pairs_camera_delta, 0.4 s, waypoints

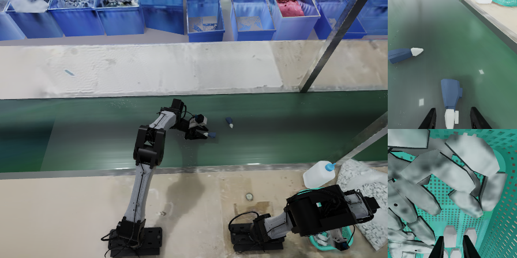R 480 349 915, -4 47 88, -98 17 -13, 24. L 55 22 1130, 90 34 28, -17 85 -51, 41. Camera 995, 0 -49 -87

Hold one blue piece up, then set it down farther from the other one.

R: position x=+5 y=+0 z=+3 rotation rx=+0.1 ry=+1.1 rz=-0.6 grip=-1 | L: position x=+1 y=+2 z=+6 rotation rx=+0.2 ry=-0.8 rz=+0.1 grip=-20
